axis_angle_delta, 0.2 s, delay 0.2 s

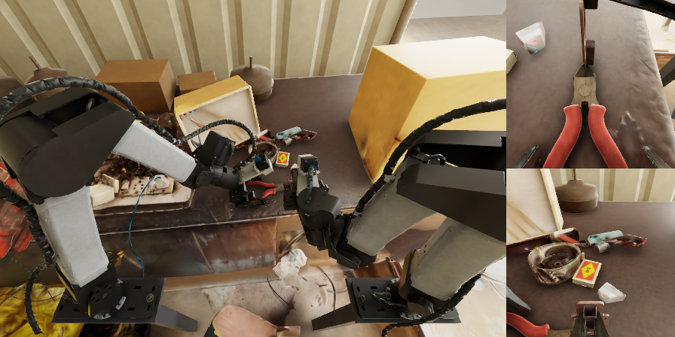R 276 -108 82, 97 12 -21, 13 -99 1, 8. L 275 -14 13, 10 -77 -63, -99 -13 1, 78. Camera -79 4 557, 62 0 -78, 0 -100 0

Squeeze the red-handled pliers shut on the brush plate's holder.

right position: 0.1 -1.5 1.8; rotation: 0.98 0.19 -0.10 0.4; gripper: 0.0
left position: 0.2 0.0 0.2; rotation: -0.72 -0.52 0.46 0.7; gripper: 9.3
